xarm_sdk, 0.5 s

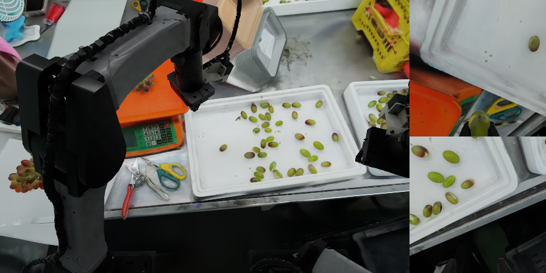R 207 -352 191, 15 -5 -99, -35 -94 -1, 34. L 375 18 163, -3 2 -100, -81 -59 1, 15. Camera 50 -29 654, 43 3 -90, -1 -100 -4
right.set_servo_cartesian([207.0, -352.0, 191.5, -179.6, -9.2, -20.7])
right.set_gripper_position(314)
left.set_servo_cartesian([374.5, 17.6, 163.1, 179.5, 1.8, -53.9])
left.set_gripper_position(134)

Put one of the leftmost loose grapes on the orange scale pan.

right.set_servo_cartesian([207.0, -351.9, 191.5, -179.6, -9.3, -20.6])
left.set_servo_cartesian([375.6, 20.3, 172.6, 179.8, 0.4, -54.3])
left.set_gripper_position(128)
